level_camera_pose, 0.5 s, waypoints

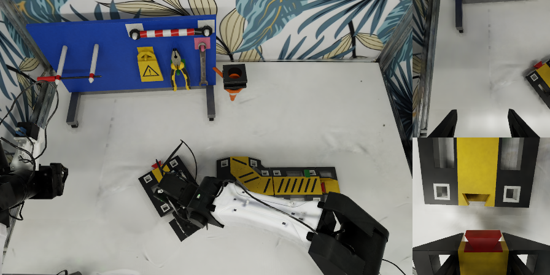R -47 800 210, -14 98 17, 81 2 58, 52. L -358 643 264, 1 82 57, 100 0 -1, 58. Camera 861, -2 88 48, 100 2 0
R488700302486598517581502558052 L411661316501582557600500499058

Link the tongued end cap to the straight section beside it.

R483703306493599511584500554040 L411661316501582557600500498058
